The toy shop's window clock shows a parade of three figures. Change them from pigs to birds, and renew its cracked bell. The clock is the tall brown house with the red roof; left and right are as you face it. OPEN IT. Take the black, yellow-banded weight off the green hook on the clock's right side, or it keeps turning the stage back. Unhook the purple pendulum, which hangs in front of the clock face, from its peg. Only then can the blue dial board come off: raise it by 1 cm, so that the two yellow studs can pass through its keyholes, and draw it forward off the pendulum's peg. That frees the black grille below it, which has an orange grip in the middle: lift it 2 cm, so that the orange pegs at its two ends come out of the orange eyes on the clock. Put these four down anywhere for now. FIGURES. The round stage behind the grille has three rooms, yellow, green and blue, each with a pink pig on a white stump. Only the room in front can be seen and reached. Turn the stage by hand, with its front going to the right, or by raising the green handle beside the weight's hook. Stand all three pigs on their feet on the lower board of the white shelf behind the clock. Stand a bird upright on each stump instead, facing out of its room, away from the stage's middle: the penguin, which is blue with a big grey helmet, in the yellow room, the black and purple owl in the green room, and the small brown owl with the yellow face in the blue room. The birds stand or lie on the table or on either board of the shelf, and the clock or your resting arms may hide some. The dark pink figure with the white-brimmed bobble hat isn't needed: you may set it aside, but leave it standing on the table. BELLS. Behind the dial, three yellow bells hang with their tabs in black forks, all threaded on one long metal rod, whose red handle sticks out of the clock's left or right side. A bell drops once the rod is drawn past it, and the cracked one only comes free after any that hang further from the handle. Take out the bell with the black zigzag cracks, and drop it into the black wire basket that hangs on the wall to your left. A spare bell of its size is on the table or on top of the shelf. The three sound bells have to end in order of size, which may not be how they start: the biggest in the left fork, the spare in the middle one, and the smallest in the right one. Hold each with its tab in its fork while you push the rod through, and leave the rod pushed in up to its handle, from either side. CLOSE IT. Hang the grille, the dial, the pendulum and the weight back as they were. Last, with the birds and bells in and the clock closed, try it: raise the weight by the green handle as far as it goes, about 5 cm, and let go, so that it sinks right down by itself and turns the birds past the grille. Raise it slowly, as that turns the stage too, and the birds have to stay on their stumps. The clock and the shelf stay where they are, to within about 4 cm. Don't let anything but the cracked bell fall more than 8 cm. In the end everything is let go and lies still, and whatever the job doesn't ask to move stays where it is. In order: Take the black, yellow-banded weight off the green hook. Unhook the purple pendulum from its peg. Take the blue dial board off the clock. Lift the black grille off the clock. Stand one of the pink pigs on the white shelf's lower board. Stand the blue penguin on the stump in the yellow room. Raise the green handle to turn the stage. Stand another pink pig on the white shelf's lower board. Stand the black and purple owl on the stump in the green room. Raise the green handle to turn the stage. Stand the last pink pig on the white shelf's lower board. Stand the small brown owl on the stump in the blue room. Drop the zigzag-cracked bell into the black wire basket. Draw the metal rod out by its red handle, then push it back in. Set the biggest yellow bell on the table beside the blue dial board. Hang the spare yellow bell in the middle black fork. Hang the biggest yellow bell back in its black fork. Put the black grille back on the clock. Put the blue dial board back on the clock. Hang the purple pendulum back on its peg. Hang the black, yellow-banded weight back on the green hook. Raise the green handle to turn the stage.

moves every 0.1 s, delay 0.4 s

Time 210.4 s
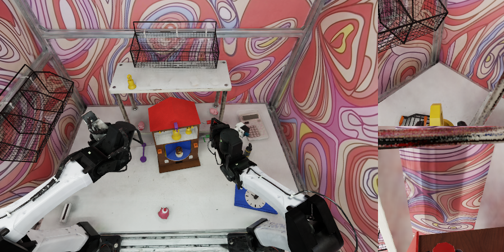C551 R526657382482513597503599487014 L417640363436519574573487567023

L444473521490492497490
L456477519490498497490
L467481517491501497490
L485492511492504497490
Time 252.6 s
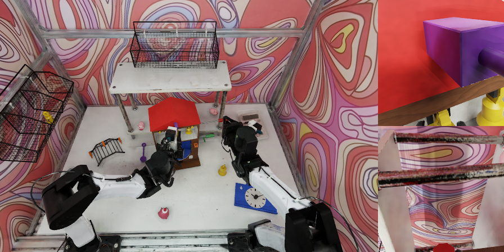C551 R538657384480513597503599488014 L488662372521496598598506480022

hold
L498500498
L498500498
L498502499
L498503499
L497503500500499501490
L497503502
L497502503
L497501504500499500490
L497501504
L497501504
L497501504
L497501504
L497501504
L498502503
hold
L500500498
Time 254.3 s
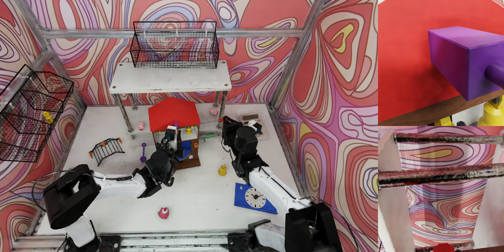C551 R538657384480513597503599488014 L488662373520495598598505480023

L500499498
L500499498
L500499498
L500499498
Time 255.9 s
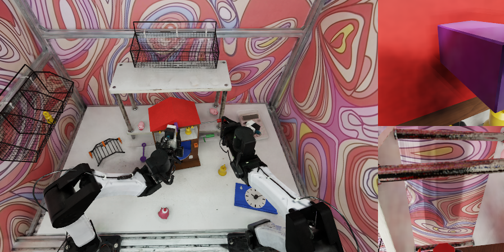C551 R536657384480512597503599488014 L488662374519496598598506481023

R489501499
R489501499
R489500499
R486500498
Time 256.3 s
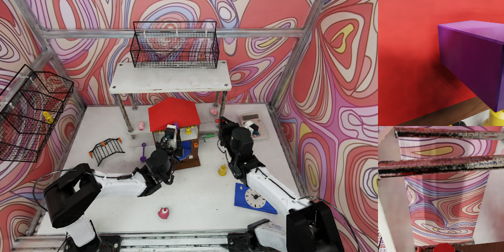C551 R535656383482512598504599488014 L488662374519496598598506481023

R485500498
R482500498499497502500
R480499497499496502500
R479499497499495502500
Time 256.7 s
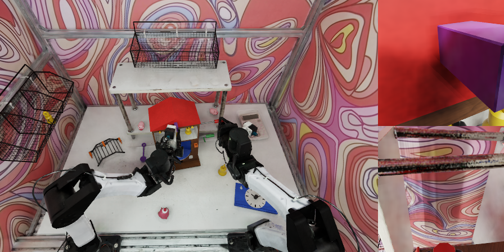C551 R534657383484513598504599488014 L488662374520496598598506481023

R481500497499496501500
R484501497499497501500
R486501498499497501500
R489501498
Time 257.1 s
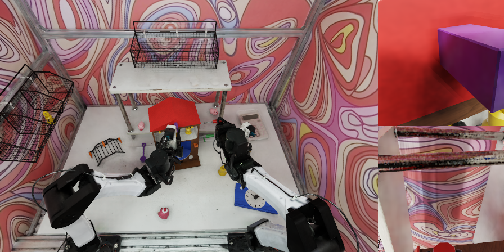C551 R532656383485512598504599488014 L488662374520495598598506480023

R489501498499497501500
R489501498499497501500
R489501498499497501500
R489501499499496501500
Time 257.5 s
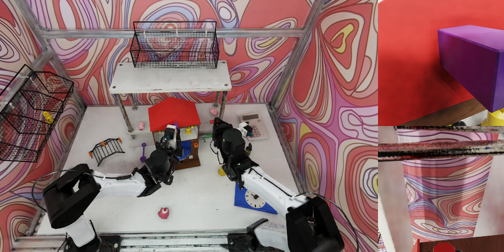C551 R529656382484512598504599488014 L488662374520495598598506480023

R490501499499496501500
R495501499
hold
hold
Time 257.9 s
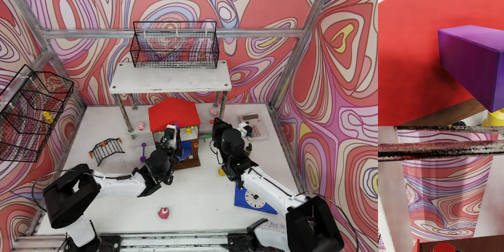C551 R529656382484512598504599488014 L488662374520495598598506480023

hold
hold
hold
hold
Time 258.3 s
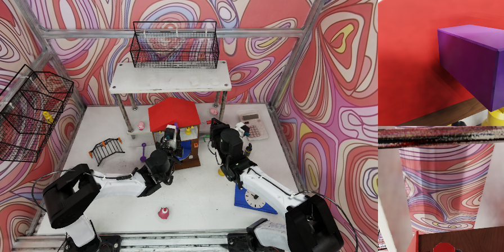C551 R526657382481513597503599487014 L488662374520495598598506480023

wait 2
L500501500500499500514
L500501500500499500510
L501501500500500500507
L505501500
L505501500500503500500
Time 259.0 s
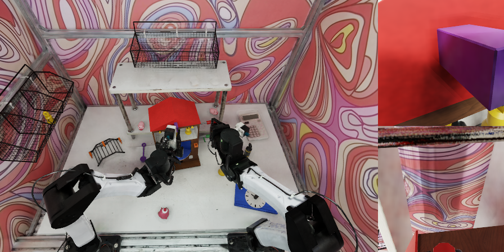C551 R526657382481513597503599487014 L488662374520495598598506481024

L506501500500503500500
L506501500
L505501500
L504500500
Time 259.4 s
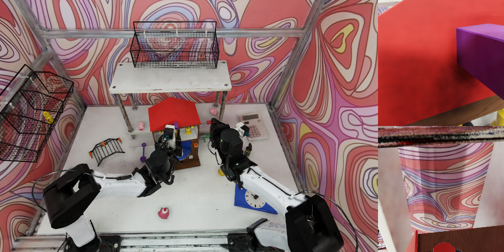C551 R526657382481513597503599487014 L486662374516495599599506484033

L502501491
L500502481
L497503473
L494499468
L496495469499497496500
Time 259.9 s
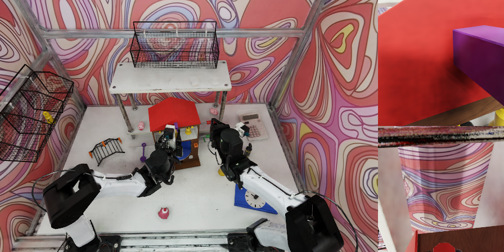C551 R526657382481513597503599487014 L486662374517495598598505483033

L500497470498495495500
L515513470494494493500
L526528469490493492500
L536542473488494494500
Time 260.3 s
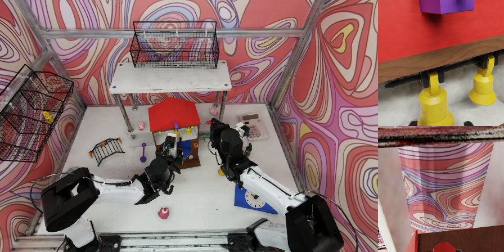C551 R526657382481513597503599487014 L488666366521498598597508479033

L541550478488496496500
L541553483490500498525
L541554487492504499524
L544554489494508501513
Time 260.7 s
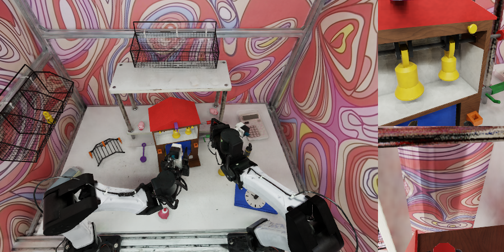C551 R526657382481513597503599487014 L496669355521501598598500479033

L547553491496512502500
L551549490497515501500
L552546490498516500500
L546535490498515499500
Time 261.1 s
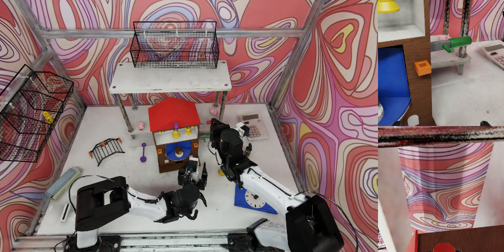C551 R526657382481513597503599487014 L511687349525510596597497475056

L539527491499513499500
L525513494500508499500
L516503496501505499500
L508499497
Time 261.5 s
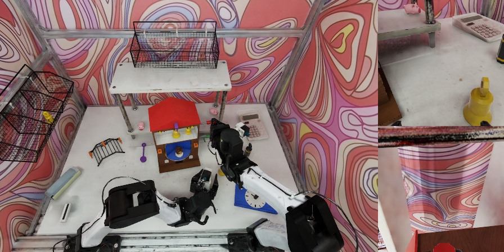C551 R526657382481514597503599487014 L525706347537516592593500462057

L505498497
L504499498
L504500498
L503500498
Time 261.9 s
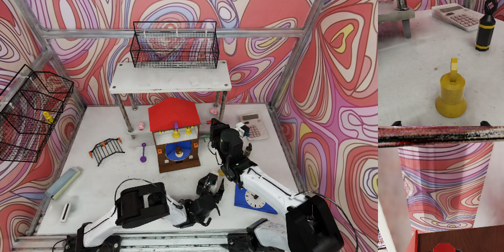C551 R526657382481514597503599487014 L532711345545517588589499455057

L502501499
L500503500
L500502500
hold
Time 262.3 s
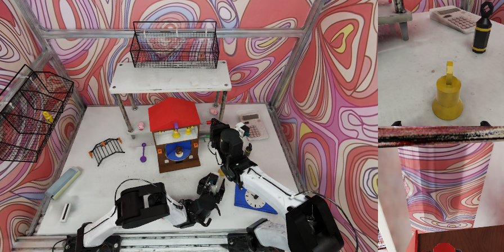C551 R526657382481514597503599487014 L533710345545516588589498454057

hold
hold
L508501509
L517502519
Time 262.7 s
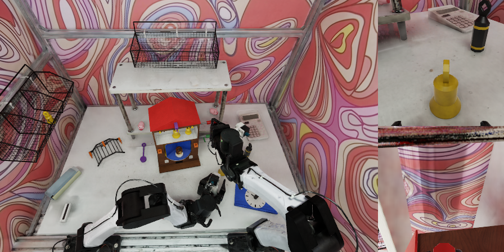C551 R526657382481513597503599487014 L533711345546516588589499454057

L520505526
L515510529
L509513531498500504500
L508513530498500504500
L505511520498501504500
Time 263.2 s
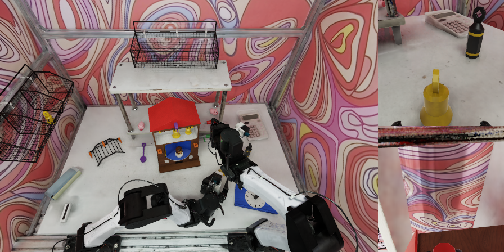C551 R526657382481513597503599487014 L538710346547514587588497453057

L501509511499501504500
L498508505499501504500
L498507504499500503500
L497507504499500503500
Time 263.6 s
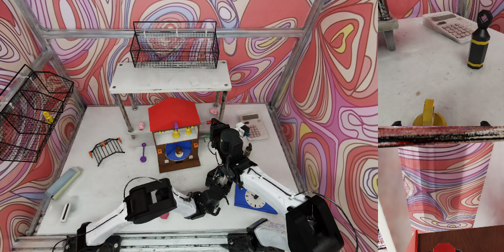C551 R526657382481513597503599487014 L542711355546514588589496454057

L497507504499500503500
L497505504
L497504504
L498502503
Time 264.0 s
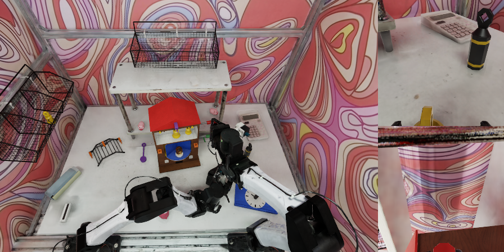C551 R526657382481513597503599487014 L543712356547514587588497453057

L499501501
hold
hold
hold
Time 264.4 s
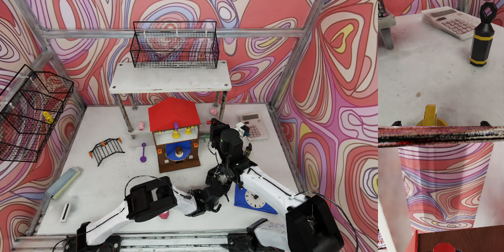C551 R526657382481513597503599487014 L542713357547516587588499453057

L500500500500500500460
L500500500500500500460
L500500499500500500479
L500500499500500500490
L500500499500500500490
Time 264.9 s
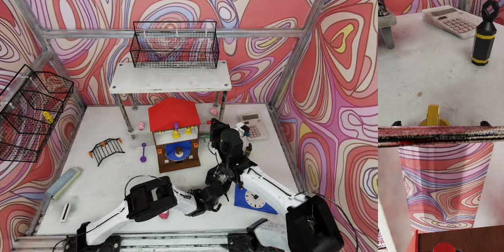C551 R526657382481513597503599487014 L542713357546516587588499453047

L500500499500500500490
hold
hold
hold
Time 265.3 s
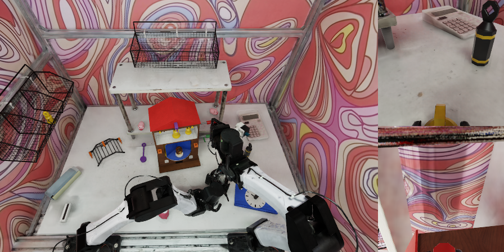C551 R526657382481513597503599487014 L542713357546516587588499453027

hold
L498493496
L495486491
L485480478499499500490
L474475466499497500490
L460460471500490498490
L449445483502482495490
L439430500503474493490
L432421509504470491490
L427423510505468491490
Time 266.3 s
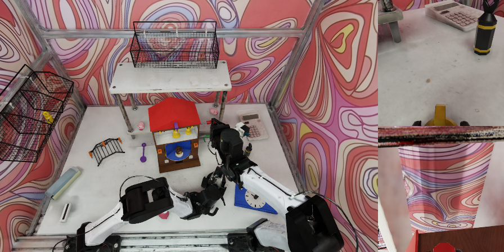C551 R526657382481513597503599487014 L536713351546520587588503453027

L423431509504467494490
L423441509503468496490
L423446508503469498490
L429453506503472499490
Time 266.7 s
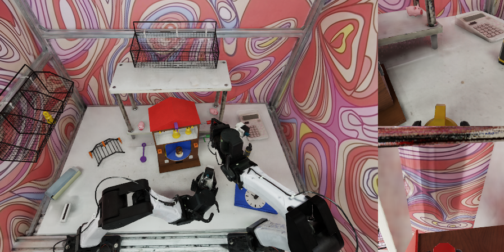C551 R526657382481513597503599487014 L521697347530518594595503469027

L435459504503474500490
L444464502503478500490
L451463502503480499490
L454462505504482498490
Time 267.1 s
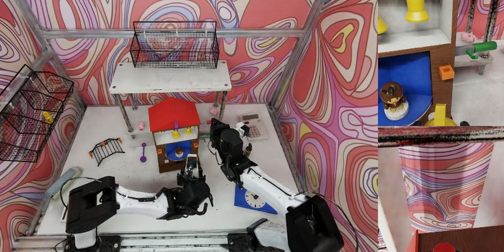C551 R526657382481513597503599487014 L503679350505515599600499495027

L455461508505483497490
L461468513505489498490
L470473516506494498490
L479477515506501497490
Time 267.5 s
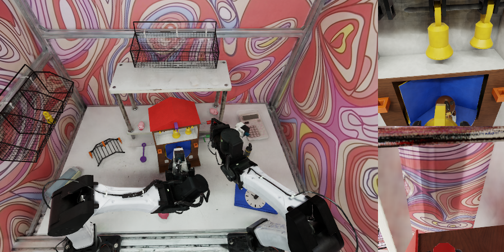C551 R526657382481513597503599487014 L490672351487516598599502513027

L488479515505507497490
L495479510504507496490
L499476506504505494490
L500477502504502494490
